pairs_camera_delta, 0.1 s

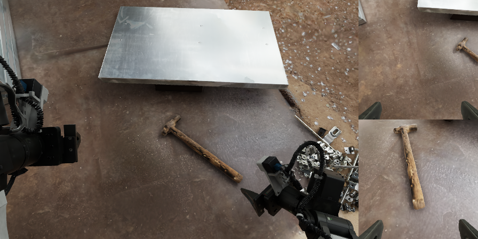R 214 168 720, -52 -24 82, 77 -54 34, 94. L -254 41 523, -1 -7 100, 100 -3 1, 94. Camera 813, 0 -44 -90

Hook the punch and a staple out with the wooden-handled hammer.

R: position x=-12 y=-4 z=+3 rotation rx=+6.8 ry=-4.9 rz=-4.2
